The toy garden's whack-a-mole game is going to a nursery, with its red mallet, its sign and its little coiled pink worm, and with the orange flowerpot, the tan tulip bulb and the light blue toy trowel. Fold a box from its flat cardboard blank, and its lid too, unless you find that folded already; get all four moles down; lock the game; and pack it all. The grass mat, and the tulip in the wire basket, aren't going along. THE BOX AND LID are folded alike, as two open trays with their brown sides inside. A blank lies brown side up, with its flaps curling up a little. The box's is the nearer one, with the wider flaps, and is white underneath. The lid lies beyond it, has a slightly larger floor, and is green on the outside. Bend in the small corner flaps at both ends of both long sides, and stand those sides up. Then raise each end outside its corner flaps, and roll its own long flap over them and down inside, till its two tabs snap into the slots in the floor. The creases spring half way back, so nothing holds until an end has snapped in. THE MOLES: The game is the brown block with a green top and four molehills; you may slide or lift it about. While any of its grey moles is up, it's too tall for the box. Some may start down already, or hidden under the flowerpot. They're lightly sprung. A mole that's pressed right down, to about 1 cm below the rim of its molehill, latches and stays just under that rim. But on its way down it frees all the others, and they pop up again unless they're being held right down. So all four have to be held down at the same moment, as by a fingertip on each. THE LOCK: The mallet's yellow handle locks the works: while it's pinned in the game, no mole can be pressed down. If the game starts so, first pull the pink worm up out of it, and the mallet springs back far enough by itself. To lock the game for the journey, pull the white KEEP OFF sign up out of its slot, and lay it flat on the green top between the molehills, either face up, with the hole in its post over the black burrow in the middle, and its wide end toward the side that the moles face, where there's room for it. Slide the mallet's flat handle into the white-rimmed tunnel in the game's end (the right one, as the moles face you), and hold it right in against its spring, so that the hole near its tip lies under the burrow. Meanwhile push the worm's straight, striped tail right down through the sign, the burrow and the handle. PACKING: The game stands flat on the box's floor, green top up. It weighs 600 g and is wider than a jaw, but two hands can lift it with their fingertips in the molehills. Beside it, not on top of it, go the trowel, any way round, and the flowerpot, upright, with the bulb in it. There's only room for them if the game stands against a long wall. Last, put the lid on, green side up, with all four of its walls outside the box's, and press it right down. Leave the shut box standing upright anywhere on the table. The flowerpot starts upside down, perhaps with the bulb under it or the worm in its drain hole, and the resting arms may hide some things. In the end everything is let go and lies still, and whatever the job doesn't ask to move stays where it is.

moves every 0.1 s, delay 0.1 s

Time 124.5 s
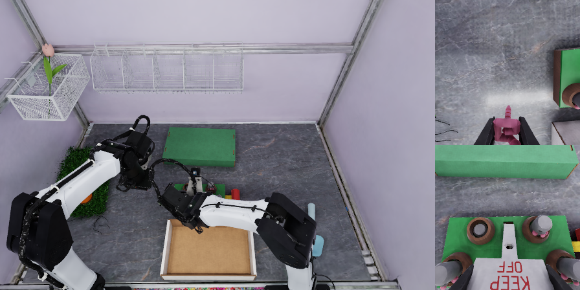C549 R483695363503568574600500495066 L436688367501598521599501488023

R497511493495497498500
R497511493495497498500
R497511493496497498500
R497511493496497498500
R497511494495497498500
R497511494495498498500
R497511494496498498500
R497511494496498498500
R497511494496498498500
R497511494496497498500
R497511494496497498500
R497511494496498498500
R497511494496498498500
R497511494496498498500
R497511494496498498500
R497510494496498498500
R498510495496498498500
R498510496496498498500
R498510496496498498500
R498510496496498498500
R498510496496498498500
R498510496496498498500
R498510496496498498500
R498510496496498498500
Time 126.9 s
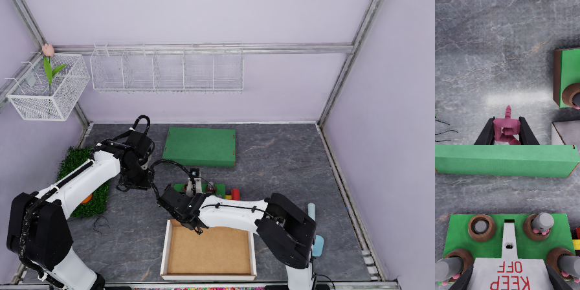C549 R482695362503568573600499496066 L436688367501598521599501488023

R498510496496498498500
R499509496497498499500
R499509497497499499500
R499509497497499499500
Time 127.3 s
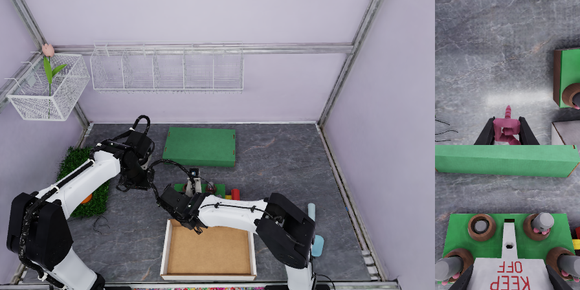C549 R482695362504569573600498496066 L436688367501598521599501488022

R499511493
R499514489
R499516486
R500518484
R502519486
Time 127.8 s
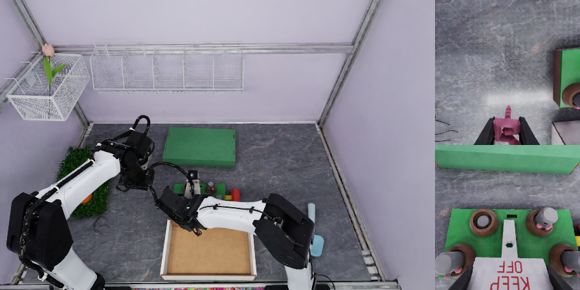C549 R481697360503570572600498498066 L436688367501598521599501488022

R503520489
R503516494
R503515495
R503514496
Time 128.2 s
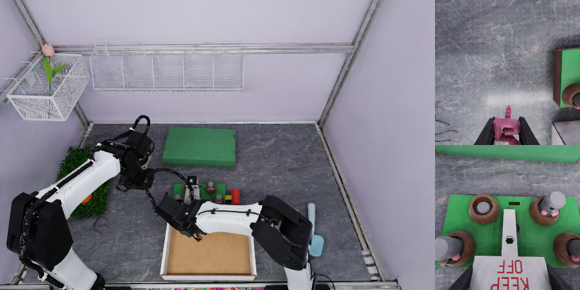C549 R481700357503571571600498499066 L436688367501598521599501488022

R503513497
R504514497499501500500
R503514497
R504513497
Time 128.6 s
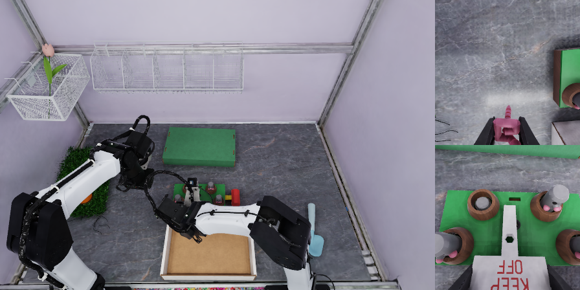C549 R481702356503571570600498499066 L436688367501598521599501488022

R504511498
R503509499
R503508499
R503507499
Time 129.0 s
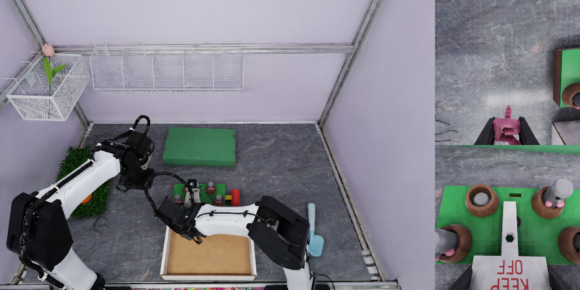C549 R481703356503572570600497499066 L436688367501598521599501488022

R503506500
R504505500
R504504500
R504503500
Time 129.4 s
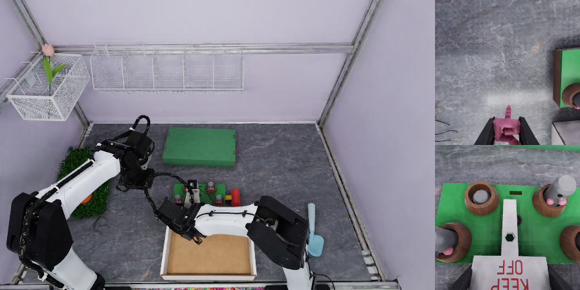C549 R481704356503572569600497499066 L436688367501598521599501488022

R504503501
R504503501
R504503501
R504503501
R504503500
R504503500
R504502500
R505502500
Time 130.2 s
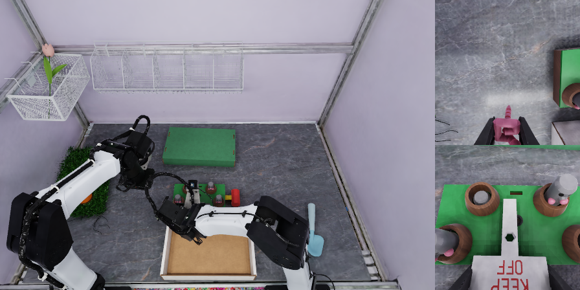C549 R481704356502572570600499498066 L436688367501598521599501488022

R505502500
R504498501
R503494503
R504494508
R506494513
R505494512
R505494514
R504493515
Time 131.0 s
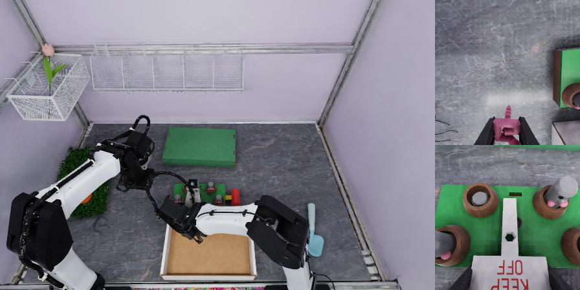C549 R482704357502573569600498499066 L436688367501598521599501488022

R503493516
R502493515
R500494513
R499496510
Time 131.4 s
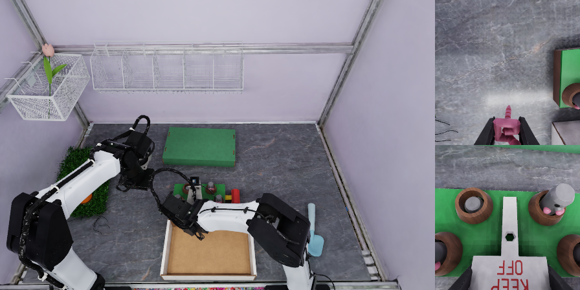C549 R483705359503573568600497499066 L436688367501598521599501488022

R498498509
R499500508
R499500508
R500499507
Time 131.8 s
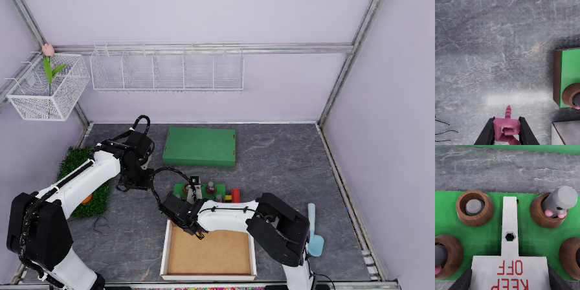C549 R482705360502573569600498499066 L436688367501598521599501488022

R501499507
R502499507
R502499506
R502499506
R502499506
R502499506
R502498506
R502498506
R502499506
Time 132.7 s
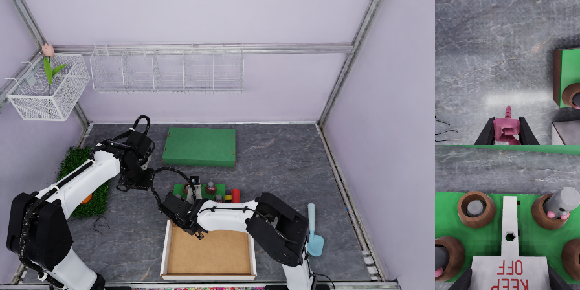C549 R482705360502573569600498499066 L436688367501598521599501488022

R502499505
R502498505
R502498505
R502498505
R502498505
R502498505
R502498505
R502498505
R502498504
R502498502
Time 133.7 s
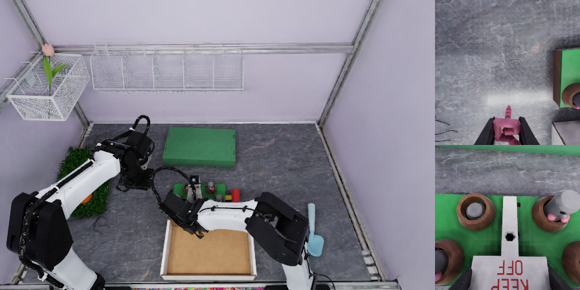C549 R482705361502572569600498499066 L436688367501598521599501488022

R501498501
R501498501
R501498501
R501498501
R502499502
R503500504
R504501505
R504501505
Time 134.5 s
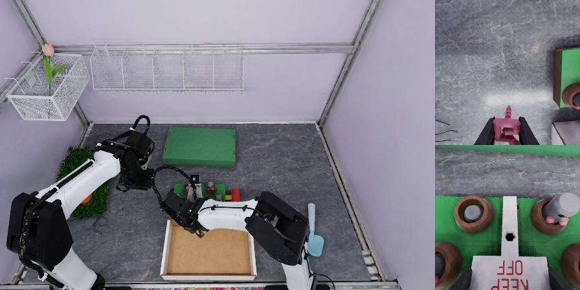C549 R483705362503572569600498498066 L436688367501598521599501488022

R502501502
hold
hold
hold
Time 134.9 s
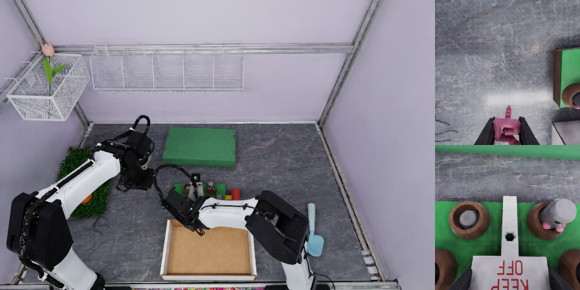C549 R483705363503572569600498498066 L436688367501598521599501488022

hold
hold
hold
R501501498499499500514
R502501498499499499511
